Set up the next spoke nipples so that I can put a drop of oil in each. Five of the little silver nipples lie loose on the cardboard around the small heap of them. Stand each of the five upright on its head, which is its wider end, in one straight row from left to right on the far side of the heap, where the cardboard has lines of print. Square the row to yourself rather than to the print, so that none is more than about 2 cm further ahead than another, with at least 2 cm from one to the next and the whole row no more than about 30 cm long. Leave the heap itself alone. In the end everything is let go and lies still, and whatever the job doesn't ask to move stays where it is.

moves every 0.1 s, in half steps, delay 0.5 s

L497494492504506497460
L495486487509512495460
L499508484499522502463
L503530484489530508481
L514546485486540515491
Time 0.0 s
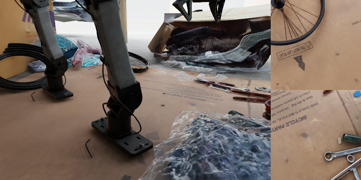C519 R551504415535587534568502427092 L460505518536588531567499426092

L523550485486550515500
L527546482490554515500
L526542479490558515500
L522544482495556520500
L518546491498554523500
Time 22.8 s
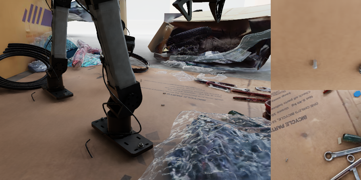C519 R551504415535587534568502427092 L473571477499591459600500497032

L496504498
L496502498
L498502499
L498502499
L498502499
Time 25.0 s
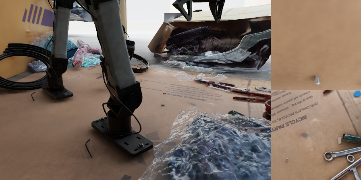C519 R551504415535587534568502427092 L472575477498591459600501497032

L500510500498502499500
L500506500
hold
hold
hold
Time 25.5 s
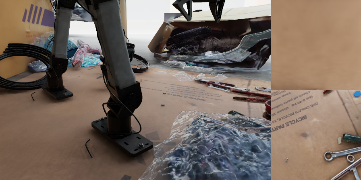C519 R551504415535587534568502427092 L472578477498591458600501499032

L500500500500500500495
L500500500500500500495
L500500500500500500495
L500500500500500500495
L500500500500500500495
L500500500500500500495
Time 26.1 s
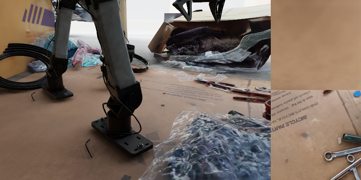C519 R551504415535587534568502427092 L472580477498591458600501498031

L500500500500500500495
L500500500500500500495
L500500500500500500495
L500500500500500500495
L500500500500500500495
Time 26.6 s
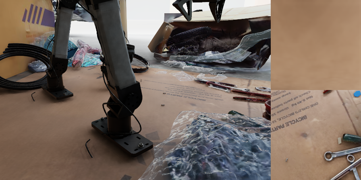C519 R551504415535587534568502427092 L472580477499591458600501498022

L500500500500500500495
L500500500500500500495
L500500500500500500495
L500500500500500500495
L500500500500500500495
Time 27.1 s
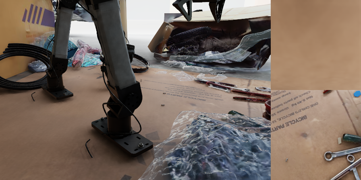C519 R551504415535587534568502427092 L472580477499591458600501499013

hold
hold
hold
L500500500500500500509
hold
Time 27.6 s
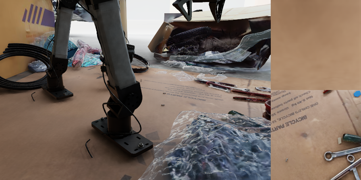C519 R551504415535587534568502427092 L472580477499591458600501499004

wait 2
L515458510505500494500
L532414520511502486500
L547412527528510484500
L559426533544518483500
L555452529550522489500
L555462529553522488500
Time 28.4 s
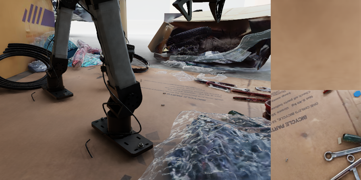C519 R551504415535587534568502427092 L472579477498590457600502499004

L556460536554524484500
L558456537553526481500
L540468533554528486500
L523482527552530490500
L523480527552530490500
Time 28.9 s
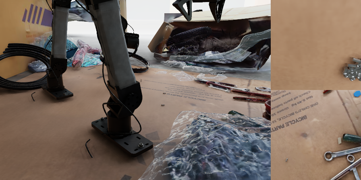C519 R551504415535587534568502427092 L479570479499596474599498487004

L521480526552530490500
L529476527552528485500
L529474527551528482500
L529472527549528482500
L529472527549528482500
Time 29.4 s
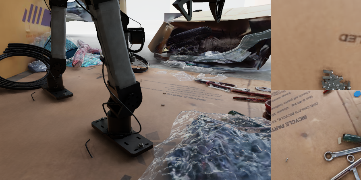C519 R551504415535587534568502427092 L486569483504600499595496470004

L529472527547528481500
L528472525547528481500
L526472524545528480500
L528472520545530480500
L524474523544528479500
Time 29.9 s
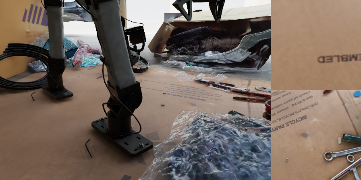C519 R551504415535587534568502427092 L493568487518595525588495453004

L523476522544528479500
L519500520536528484500
L517522519532530489500
L518526518532530489500
L516528517530530488500
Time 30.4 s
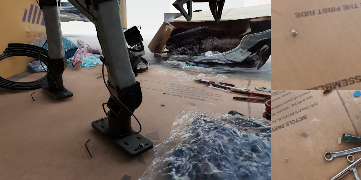C519 R551504415535587534568502427092 L501567491541581542577494437004

L516518512528530489500
L520516510524528487500
L520520505520524492500
L518528504513520495500
L512520499509514500500
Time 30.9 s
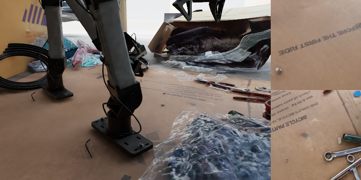C519 R551504415535587534568502427092 L509569495566558549562495422004

L508518497505508503500
L505514498
L505514498
L504508500
L504508500
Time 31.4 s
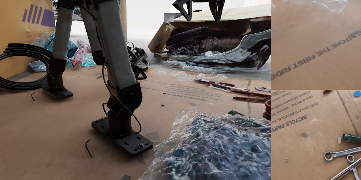C519 R551504415535587534568502427092 L512572498576545546553499415004

L504508500
L503508499
L503506499
L503506499
L503504499
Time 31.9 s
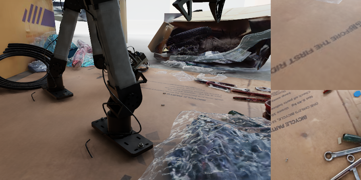C519 R551504415535587534568502427092 L513576498576546545551501414004

hold
hold
hold
hold
hold
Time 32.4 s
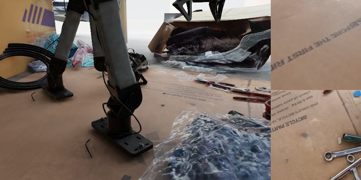C519 R551504415535587534568502427092 L513578498577545545550501414004

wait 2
R487498498502504496460 L503498499498500499522
R475494497503508493460 L503498499499500497522
R471524499493512505460 L503498499499500497511
R476550504483516516476
R488558503481516520488
R487572505477522524500 L497476496
R480576508476524526500 L492452494500500496500
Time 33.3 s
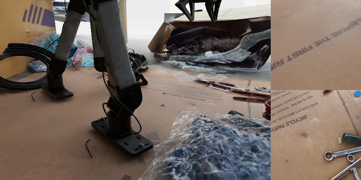C519 R550505416535587534568502427054 L513578498577545545550501414025

R480570508477524524500 L492440494501500494500
R480572508477526524500 L486428497500500491500
R475576510477526524500 L473430500498498495500
R475572510478524523500 L471436499
R476568513482524524500 L475422510498496495500
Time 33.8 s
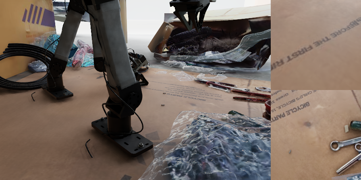C519 R545513418527593525565502424030 L512578497576546545550501414025

R476562517486522524500 L472418522496494498500
R472564522487522527500 L475400528495492496500
R474552521491518522500 L492404525498494490500
R474554521493516523500 L490404526497496492500
R475556524493516523500 L473410529495494497500
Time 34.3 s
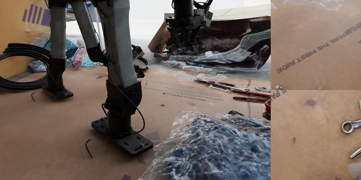C519 R540527422513599510556501417030 L507568496576547544550501413025

R474564525490516524500 L458404531494494499500
R476554522492514521500 L476406526498496495500
R475554519491516522500 L476408526497496496500
R473556520490516524500 L463416526496496503500
R467568522488516530500 L451410532496494505500
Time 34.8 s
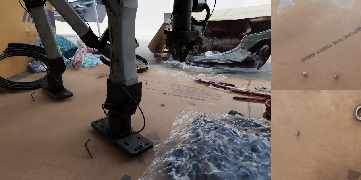C519 R537537425499600501547502412030 L498559500569557545554501416025

R472550516491514522500 L477418524
R472548516493514523500 L477420524499500497500
R472550516492514525500 L459426525496498505500
R469564518491514529500 L447416532495496506500
R467572517490512531500 L447416536493496510500
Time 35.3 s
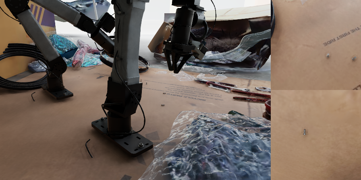C519 R532549429483598495540502408030 L484549505558569544560501420025

R468568516491510529500 L445430540488496516500
R474548512492508521500 L467450531490500511500
R482540505493504514500 L473452527495502506500
R491534500497502507500 L473450520496502505500
R493534497495502506500 L471444524498500504500
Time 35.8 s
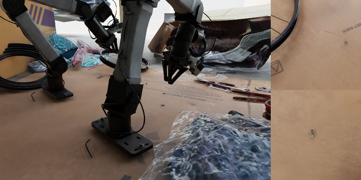C519 R529558432470595492534502406030 L474542509549577540564500423025

R492534494493500505500 L478446523502502501500
R495530493494500504500 L482452518503502499500
R495528493495500502500 L486456515
R495522493495500502500 L492462512505502498500
R495516493495500502500 L498468508506502496500
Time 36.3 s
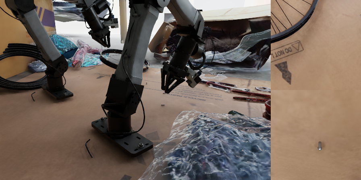C519 R527567433462592489531502405030 L464536514537587533567500426025

R495514493495500502500 L502472505504502495500
R494512495495502502500 L502474505504502495500
R494512495 L502474505504502495500
R494512495 L500480504
R494512495 L500484504
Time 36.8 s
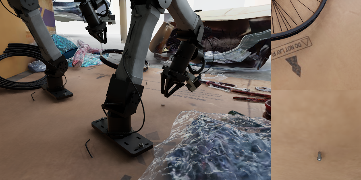C519 R527570433461591489531502405030 L460532517534588531567500426025

R494512495495500502500 L501490503504500497500
R495510496 L501496503
R496506498 L499502502
R496504498 L498504499
R498504499 L495502496
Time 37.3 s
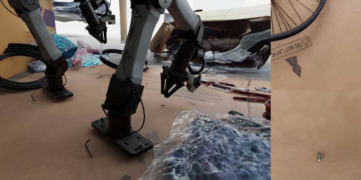C519 R527570433461591489531501405030 L460532517535589531566500425025

R499504497 L496496498
R499502497 L496496498
L496494498
L496494498
L496494498
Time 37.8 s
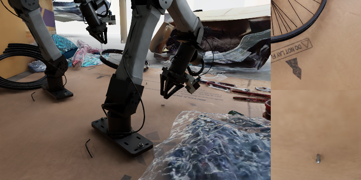C519 R527571433460591488531501405030 L460533518535588531566500425025

L496494498
L496494498
L496494498
L499494497
L499496497
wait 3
R500512500500502500500
R498522499500504500500
R499518497
R499516497500506504500
R504514500503506504500
R504514500505508504500
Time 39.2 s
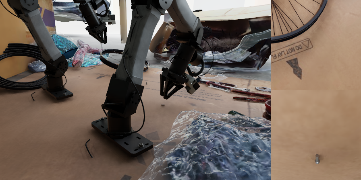C519 R527572433461591487531500405030 L460533517536588532567500425025

R500514500503504504500
R500514500501502503500
R499510502
R499508502502500501500
R499506502
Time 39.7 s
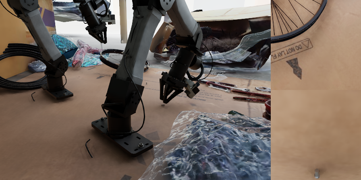C519 R526576432460591487530499405030 L460532517536588532567500425025

R500504500
hold
hold
hold
R501500503502502501495
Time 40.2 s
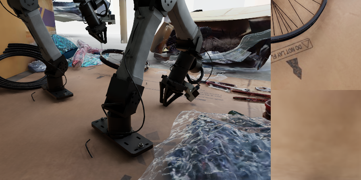C519 R526579432460591487530499404030 L460532517536588532566500425025

R501500503500502500495
R500500500500500500495
R502500501500500500495
R502500501500500500495
R502500501500500500495
R502500501500500500495
R502500501500500500495
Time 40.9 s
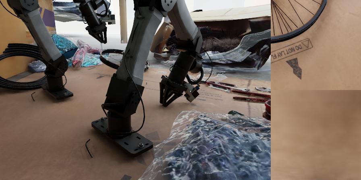C519 R526579432460591487529500404025 L460532517536588532566500425025

R502500501500500500495
R502500501500500500495
R502500501500500500495
R501500503500500500495
R501500503502500501495
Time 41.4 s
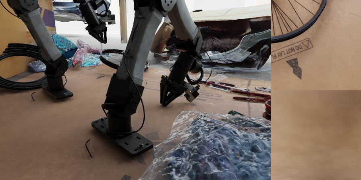C519 R526579432460591487529500404017 L460532517536588532566500425025

R501500503502500501495
hold
hold
hold
R503500504503500499509
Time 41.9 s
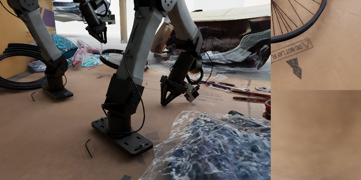C519 R526579432460591487529499404006 L460532517536588532566500425025

hold
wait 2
R508456520508500493500
R517412535515498487500
R523408558522492473500
R521420572530486461500
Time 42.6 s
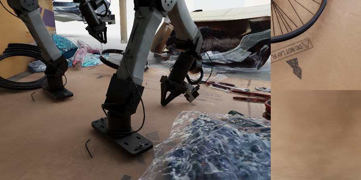C519 R526579432460591487529499404004 L460532517536588532566500425025

R500450555521480461500
R486474529511478463500
R489478523510476461500
R491474522513474460500
R500468531518474458500
R502468532521474457500
R502470532520472459500
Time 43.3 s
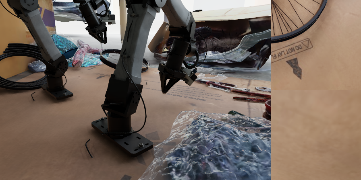C519 R527570443477597496541506409004 L460532517536588532566500425025

R500470531520472459500
R502472532522472459500
R502470532524472460500
R502470532525472461500
R500470531525472461500
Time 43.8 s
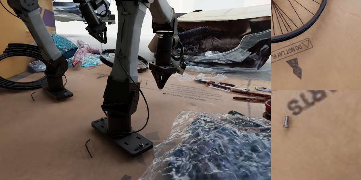C519 R525569451498600506556506417004 L460532517536588532566500425025

R499472530526472464500
R499474530526474464500
R499474530528474465500
R498476532527472467500
R491498529524470474500
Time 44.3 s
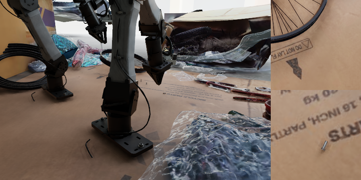C519 R524568463520594529573505431004 L460532517536588532566500425025

R482522529519466478500
R482524527519466480500
R484524528520466481500
R491518527524468483500
R496514527527470482500
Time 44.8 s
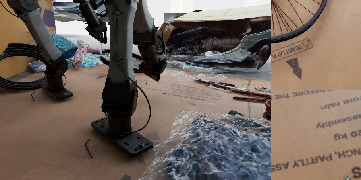C519 R524567472530580552583505445004 L460532517536588532566500425025

R495518524523472485500
R492524521518474486500
R494508535519478489500
R497494547518482491500
R500488540513486495500
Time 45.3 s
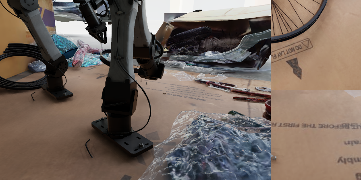C519 R523568483529557577593502463004 L460532517536588532566500425025

R502490532511492496500
R503500521508496497500
R500514509501498498500
R496516500
R494508499500500500500
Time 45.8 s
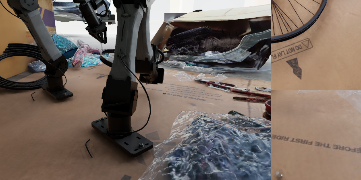C519 R523572489523545586597500474004 L460532517536588532566500425025

R494508495
R495514491497500501500
R493518488495500502500
R493518488
R490516488495502502500
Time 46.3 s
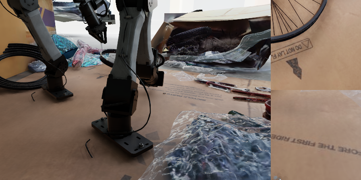C519 R523575491522543588597500476004 L460532517536588532566500425025

R492514489
R493508492
R496506494
R497502496
R497500496
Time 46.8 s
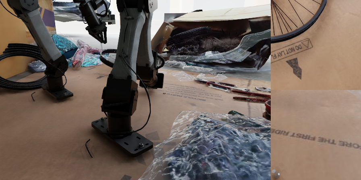C519 R522578490522544587597500476004 L460532517536588532566500425025

R497500496
R497500496
R497500496
R497500496
R497500496
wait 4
R499498497500500500522
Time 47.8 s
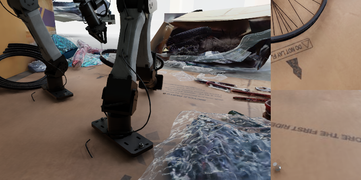C519 R522579489522546586597500476004 L460532517536588532566500425025

R499498497500500500522
R498498499500498500512
hold
hold
hold
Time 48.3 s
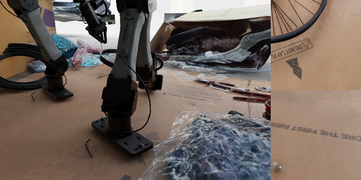C519 R522579489522546586597500475009 L460532517536588532566500425025

R495466496502498501500
R494434488504498500500
R491418473500490500500
R490410471500484500500
R487404485496474498500
R490402502493468497500
R488412507489462495500
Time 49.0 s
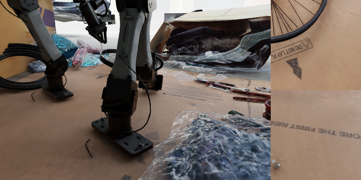C519 R521578486523549584597500474026 L460532517536588532566500425025

R486412511492460494500
R483426503487458494506
R482436500486458493506
R480454504486458493500
R479470506483460494500
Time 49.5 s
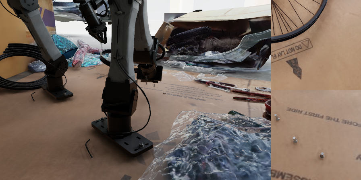C519 R518569479512561578599501484026 L460532517536588532566500425025

R483476503480460490500
R483482503477460487500
R484482501477460484500
R484480501477458482500
R487480500478458481500
